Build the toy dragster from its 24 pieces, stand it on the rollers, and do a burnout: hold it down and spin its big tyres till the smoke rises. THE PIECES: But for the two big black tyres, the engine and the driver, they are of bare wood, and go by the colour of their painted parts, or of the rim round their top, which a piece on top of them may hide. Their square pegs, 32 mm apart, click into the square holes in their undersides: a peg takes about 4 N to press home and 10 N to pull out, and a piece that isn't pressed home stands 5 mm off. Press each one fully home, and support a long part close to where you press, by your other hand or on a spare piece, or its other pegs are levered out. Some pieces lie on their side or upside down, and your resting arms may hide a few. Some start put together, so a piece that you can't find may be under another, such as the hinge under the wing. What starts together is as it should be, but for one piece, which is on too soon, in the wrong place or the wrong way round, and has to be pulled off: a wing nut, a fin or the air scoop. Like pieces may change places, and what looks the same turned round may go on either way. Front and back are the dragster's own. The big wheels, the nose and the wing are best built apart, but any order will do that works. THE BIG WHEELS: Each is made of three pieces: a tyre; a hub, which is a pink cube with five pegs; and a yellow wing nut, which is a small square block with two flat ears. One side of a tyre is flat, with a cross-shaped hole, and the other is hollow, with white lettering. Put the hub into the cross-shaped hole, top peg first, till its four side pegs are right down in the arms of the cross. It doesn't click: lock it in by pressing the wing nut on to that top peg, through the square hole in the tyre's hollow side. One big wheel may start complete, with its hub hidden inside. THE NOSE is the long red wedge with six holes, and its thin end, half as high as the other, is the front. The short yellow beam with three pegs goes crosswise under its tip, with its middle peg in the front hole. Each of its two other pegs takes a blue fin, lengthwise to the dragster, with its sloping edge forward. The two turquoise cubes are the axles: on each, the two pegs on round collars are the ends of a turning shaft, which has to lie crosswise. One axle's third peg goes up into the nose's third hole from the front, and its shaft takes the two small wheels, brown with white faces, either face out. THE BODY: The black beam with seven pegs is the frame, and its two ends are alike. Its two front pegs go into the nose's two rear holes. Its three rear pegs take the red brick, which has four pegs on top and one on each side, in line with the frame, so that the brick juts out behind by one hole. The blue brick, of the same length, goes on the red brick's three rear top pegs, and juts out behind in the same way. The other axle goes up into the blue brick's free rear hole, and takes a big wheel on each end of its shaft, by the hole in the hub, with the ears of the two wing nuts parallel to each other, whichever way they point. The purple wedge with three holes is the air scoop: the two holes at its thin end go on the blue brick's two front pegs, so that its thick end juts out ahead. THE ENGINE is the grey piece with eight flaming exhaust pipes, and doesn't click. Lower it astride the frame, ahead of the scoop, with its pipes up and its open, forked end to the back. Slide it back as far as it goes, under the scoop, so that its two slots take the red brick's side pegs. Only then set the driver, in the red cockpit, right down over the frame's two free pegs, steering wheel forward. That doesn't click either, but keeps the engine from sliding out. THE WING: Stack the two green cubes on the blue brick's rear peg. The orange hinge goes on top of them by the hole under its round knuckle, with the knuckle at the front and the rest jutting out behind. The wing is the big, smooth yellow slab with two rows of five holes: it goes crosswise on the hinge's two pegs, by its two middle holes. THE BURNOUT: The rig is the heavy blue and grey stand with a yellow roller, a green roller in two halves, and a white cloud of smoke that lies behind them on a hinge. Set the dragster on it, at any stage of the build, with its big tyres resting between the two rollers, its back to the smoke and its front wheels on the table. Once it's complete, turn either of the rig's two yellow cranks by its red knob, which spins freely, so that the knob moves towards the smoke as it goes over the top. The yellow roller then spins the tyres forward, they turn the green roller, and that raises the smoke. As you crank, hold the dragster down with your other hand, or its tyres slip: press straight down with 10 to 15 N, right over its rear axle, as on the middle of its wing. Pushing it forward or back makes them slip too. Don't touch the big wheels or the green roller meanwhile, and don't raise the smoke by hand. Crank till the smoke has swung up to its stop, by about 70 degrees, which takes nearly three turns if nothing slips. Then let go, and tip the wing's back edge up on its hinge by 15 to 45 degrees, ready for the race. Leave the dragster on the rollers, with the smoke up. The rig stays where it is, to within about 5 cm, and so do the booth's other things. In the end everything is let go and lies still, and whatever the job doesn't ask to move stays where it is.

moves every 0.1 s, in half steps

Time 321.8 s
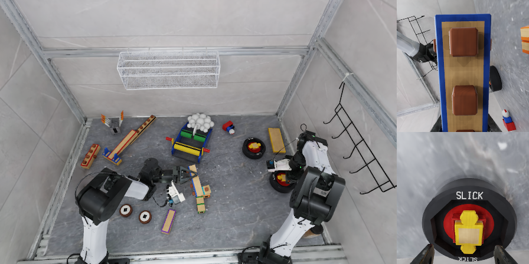C552 R603712349497600497511504599059 L503699343600502504497597525031

R500504508506498496500
R502496510508498494500
R504492510508498496500
R504490510508500496500
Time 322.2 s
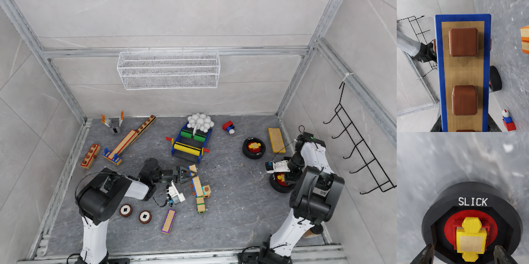C552 R603714349498600496510504599059 L503699343600502504497597525031

R503486512508500496500
R504486510508500496500
R504486510508500496500
R504486510508500496500
R504486510508500496500
R504486510508500496500
R504486508508500496500
R502486508506500496500
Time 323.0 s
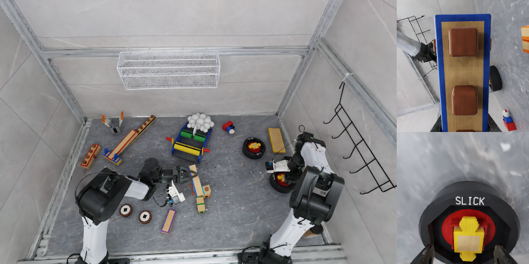C552 R603714349498600497510503599059 L503698343600502504497597525031

R502486506506500496500
R502486506506500498500
R504486506506500498500
R504486506506500498500
R502486506506500498500
R502486506506500498500
R502486506506502498500
R504486506506502498500
R504486506506502498500
R502486506506502498500
R504486506506502498500
R504486506506500498500
R502486506506500498500
R502486506506500498500
R504486506506502498500
R504486506506502498500
R502486506506502498500
R502486506506502498500
R504486506506502498500
R504486506506502498500
R502486506506502498500
R502496506506502498500
R502506506506502498500
R502508506506502498500
R504508508506502498500
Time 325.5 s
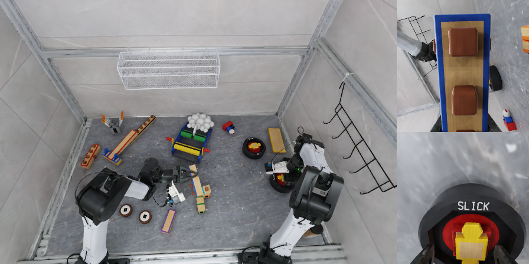C552 R603716349498600497509504600059 L503698343600502504497597525031

R503508512508502498500
R504510510506502498500
R504512510506502498500
R504512510
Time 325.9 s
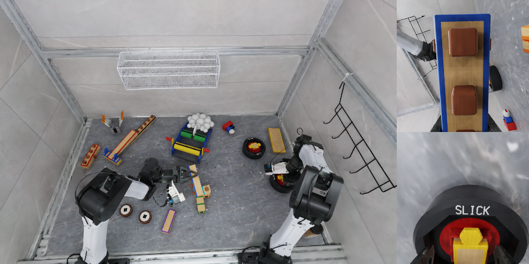C552 R603718349499600498509502600059 L503698343600502504497597525031

R504512510
R502512508
R502508508
R502506508
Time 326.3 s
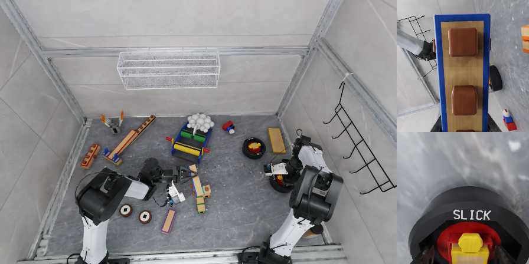C552 R603719349499600499509501600059 L503698343600502504497597525031

R502502508
R502502506
R502502506
R502502506
R502502506
R502502506
R502502506
R500502504
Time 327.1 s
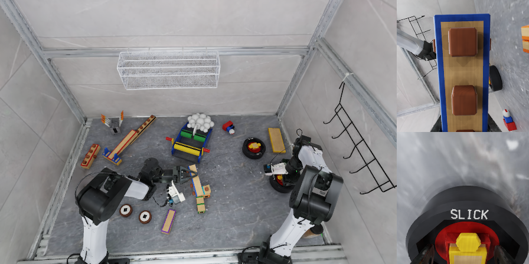C552 R603719350499600499509501600059 L503698343600502504497597525031

R500502504
hold
hold
R500502500500500500460
